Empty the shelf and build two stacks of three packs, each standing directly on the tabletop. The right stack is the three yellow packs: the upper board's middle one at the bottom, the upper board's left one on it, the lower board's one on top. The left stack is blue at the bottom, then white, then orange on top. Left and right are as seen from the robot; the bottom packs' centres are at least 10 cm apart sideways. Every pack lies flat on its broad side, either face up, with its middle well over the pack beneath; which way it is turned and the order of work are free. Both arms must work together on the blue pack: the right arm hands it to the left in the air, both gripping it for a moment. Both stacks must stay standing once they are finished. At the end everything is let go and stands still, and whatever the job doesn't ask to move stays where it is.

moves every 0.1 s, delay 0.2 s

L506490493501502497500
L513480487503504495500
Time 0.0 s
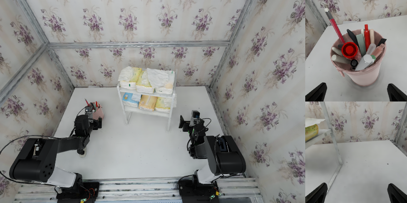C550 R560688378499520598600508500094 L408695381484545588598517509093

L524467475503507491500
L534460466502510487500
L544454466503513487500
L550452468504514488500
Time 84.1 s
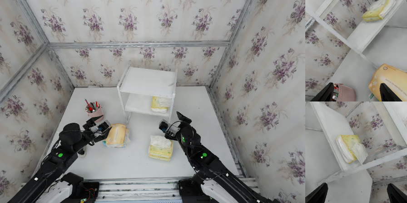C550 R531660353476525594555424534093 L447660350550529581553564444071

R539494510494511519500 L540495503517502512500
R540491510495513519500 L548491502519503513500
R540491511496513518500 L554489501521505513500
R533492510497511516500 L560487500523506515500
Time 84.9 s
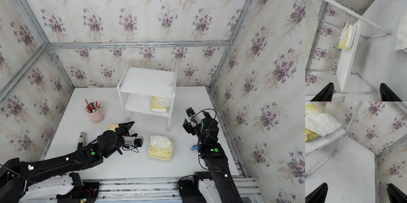C550 R559662361499535594585450520093 L485668345560529574514588455071

R497489501503499502500 L547491521521493508500
R499489501503499501500 L531500533519486508500
R500489501503499500500 L520508542517480509500
R499490501503499500500 L508508541514479507500
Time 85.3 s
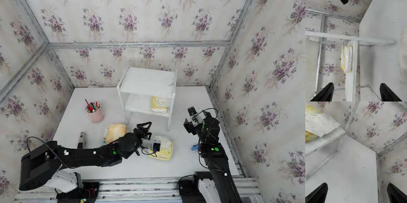C550 R559662361498535593586454520093 L504671347558524577498596471071

R500494500 L502504537512481504500
R500496500 L498494523509486500500
R501497500 L496489514507491498500
R501498500 L495489509505494497500
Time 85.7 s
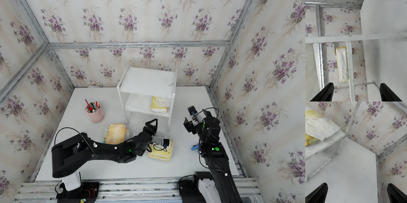C550 R559660361496534594586454520093 L511678358543520588491598482071

R501498500 L496491507503495498500
L496493506502496498500
L497495506502496498500
L497497505502497499500
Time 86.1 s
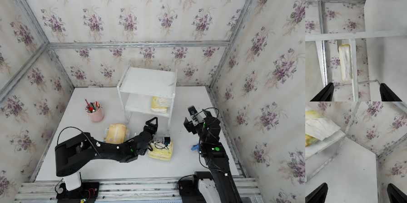C550 R559660361497534594587454520093 L510677359541517590493599484071

L498498503
hold
hold
hold
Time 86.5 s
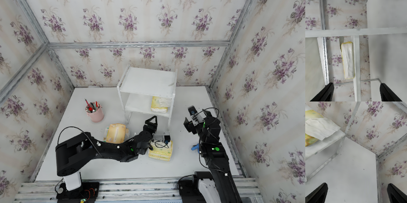C550 R559660361497534594586454520093 L510676360538515591495599486071

hold
hold
L504500512
L507500524
L511500537
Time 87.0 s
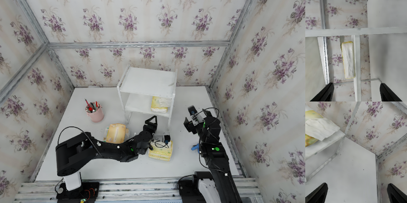C550 R559660361497534594586453520093 L510675360538515591495599486071

L514502542499503501500
L517504541498505502500
L518506540497506503500
L515516526497506504500
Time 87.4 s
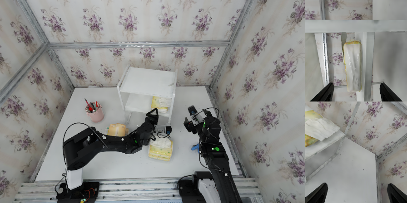C550 R559660361497534594586453520093 L512673376534512593498599488071

L512525514497506504500
L509533501496506504500
L508531496497505503500
L505518495499504501500
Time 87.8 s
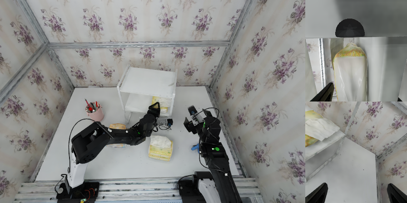C550 R559660361497534594586453520093 L514676384535513593497599487071

L504517495498504502500
L502517486497504503500
L500517478497504503500
L498517470497504503500
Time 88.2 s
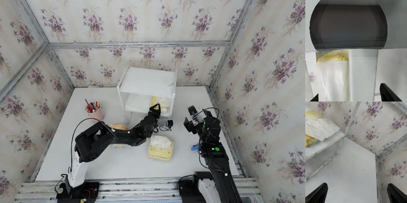C550 R559660361497534594586453520093 L515678384536511593498599488071

L496516466496503505500
L496516463495503506500
L496516463495503506500
L495516466495502505500
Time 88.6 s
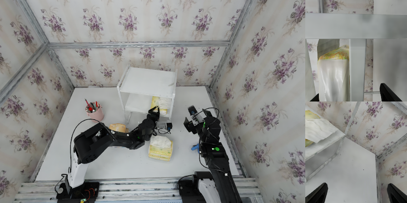C550 R559660361497534594586453520093 L514679379537509592500599490071

L494515468495502505500
L495510475498501504495
L496504482500501502495
L497499487502501501490
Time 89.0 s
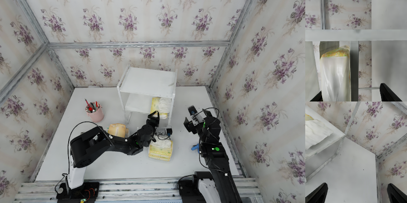C550 R559660361497534594586453520093 L513679370538510592499600490069

L497494489504501501490
L497489491506502501490
L498485492507502501490
L499487493505502500490
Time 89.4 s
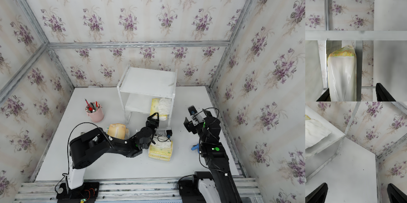C550 R559660361497534594586453520093 L513677369538506592500600493057

L499490493503501500490
L499494493501501500490
L499496493501501500490
L499497493500502500490
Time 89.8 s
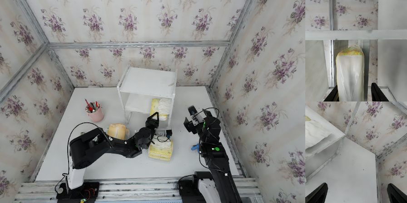C550 R559660361497534594586453520093 L513674369538502592500600498041

L499498493500502501490
L499499494499502501490
L500500495499501501490
L501500497499501501490
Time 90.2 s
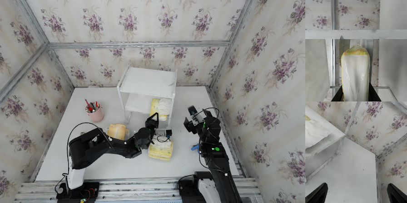C550 R559660361497534594586453520093 L512674368538500592501600499029

L501499499500501500490
L500498500500500500490
L500498500500500499495
L500498500500500500495
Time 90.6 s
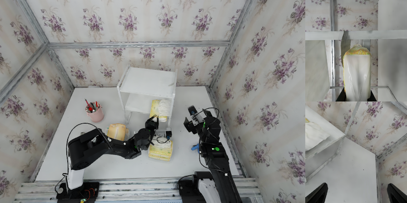C550 R559660361497534594586453520093 L512674367539502592500600498021

L500498500500500499495
L500498500500500499505
hold
hold
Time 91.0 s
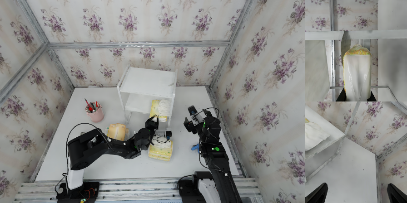C550 R559660361497534594586453520093 L512674367539502592499600498021

hold
L500492501
L500486501
L495484487
L490484474
L482489452501504499500
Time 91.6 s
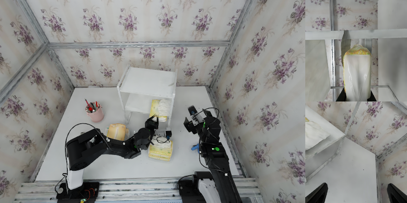C550 R559660361497534594586453520093 L512672366539502592499600498021

L475495440500507500500
L474497439500513499500
L478494444501517497500
L490498454501511496500
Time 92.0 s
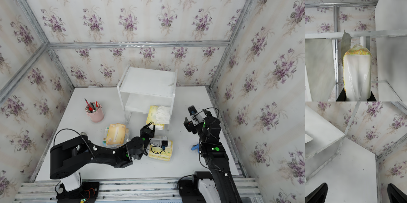C550 R559660361497534594586453520093 L506670350546504589496600497021

L502504459500504496500
L513512465499494497500
L514519469499485498500
L521528470498479500500
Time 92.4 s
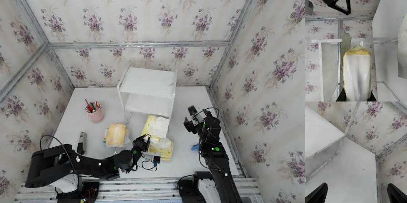C550 R559660361497534594586453520093 L503670331558503582498600498021

L529528467497476499500
L522526475497478497500
L510530486498481499500
L495533499499485501500
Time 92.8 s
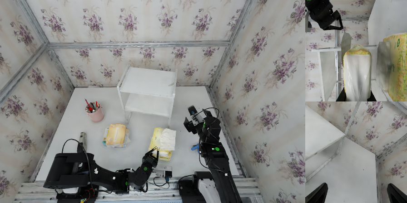C550 R559660361497534594586453520093 L516678316547506588498600495021

L491532506500488502500
L494528505501492501500
L497525504501495500500
L498518503500496499500
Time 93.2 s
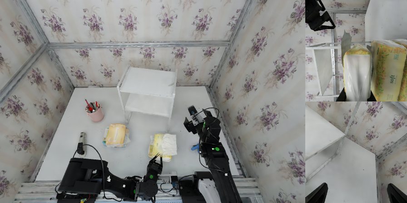C550 R559660361497534594586453520093 L515685316539507592497600494021

L499511503500497499500
L498507502500497499500
L499507502
L499507502
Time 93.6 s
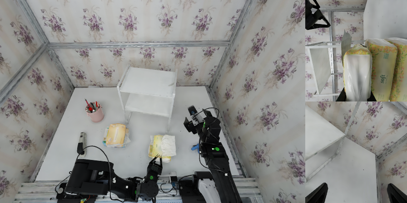C550 R559660361497534594586453520093 L515689316537507593497600494021

L499507503
L499506502
L500504501
hold
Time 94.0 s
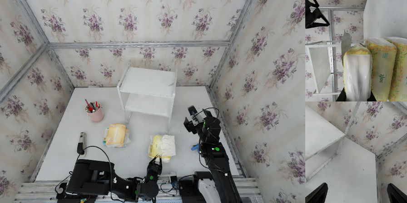C550 R559660361497534594586453520093 L514690316536507593497600494021

hold
hold
hold
hold
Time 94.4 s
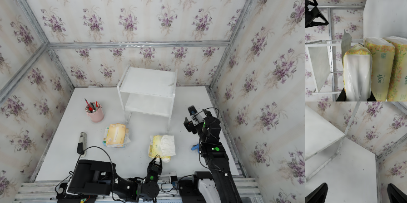C550 R559660361497534594586453520093 L514690316535506593498600494021

L500501500500500500540
L500501500500500500540
L500501500500500501540
L500502500500500501520
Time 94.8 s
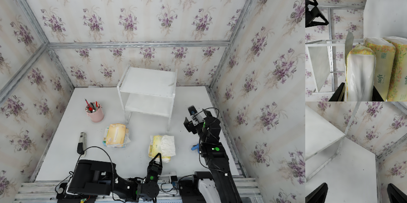C550 R559660361497534594586453520093 L515690316535506594499600494047

L500502500500500501513
hold
hold
hold
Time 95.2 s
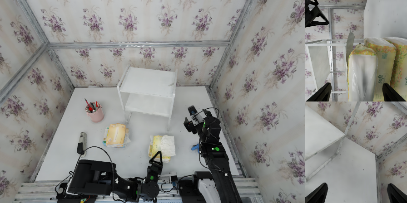C550 R559660361497534594586453520093 L515690316535506594499600494079

hold
L495502488500500502515
L491503477500500502515
L487497468500501502508
L485489462500502501500
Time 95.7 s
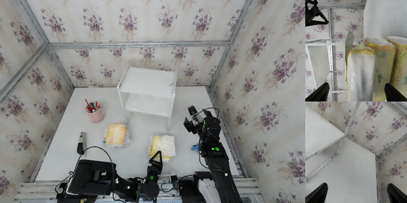C550 R559660361497534594586453520093 L514691315534506594499600494089

L485466475500505500500
L487446488500508498500
L483445497499510500500
L481454500499512503500
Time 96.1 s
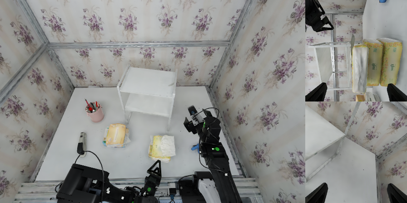C550 R559660361497534594586453520093 L512687304540507592498600494093

L478469499498514505500
L475479499498515506500
L474485499496514504500
L474486498495513500500
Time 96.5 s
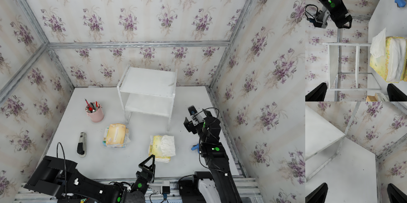C550 R559660361497534594586453520093 L505670304548507587503600491093

L484494498496510500500
L492502498497507501500
L499508498499505503500
L499508499500504503500
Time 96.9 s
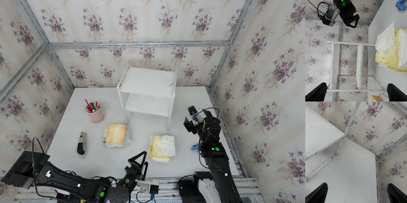C550 R559660361497534594586453520093 L498663304556509582504599487093

L498506500500503502500
L498504500500503502500
hold
L499498500
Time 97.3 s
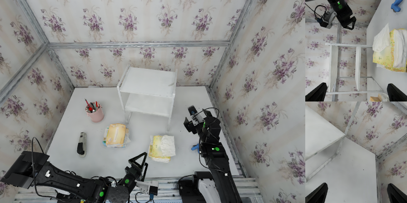C550 R559660361497534594586453520093 L498666303558511580501599486093

L499498500
hold
hold
hold
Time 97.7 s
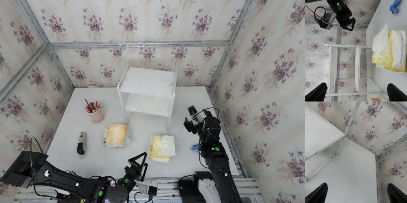C550 R559660361497534594586453520093 L498665303560511580501599486093

hold
hold
hold
hold
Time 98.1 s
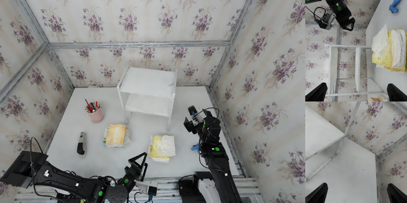C550 R559660361497534594586453520093 L498665303560511579500599486093

hold
hold
hold
hold
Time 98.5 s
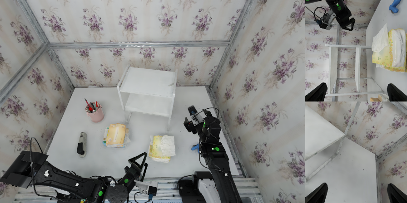C550 R559660361497534594586453520093 L498665303560511579500599486093

hold
hold
hold
hold
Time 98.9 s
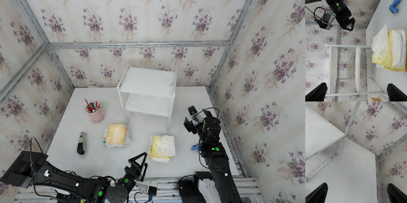C550 R559660361497534594586453520093 L498665303560511579500599486093

done
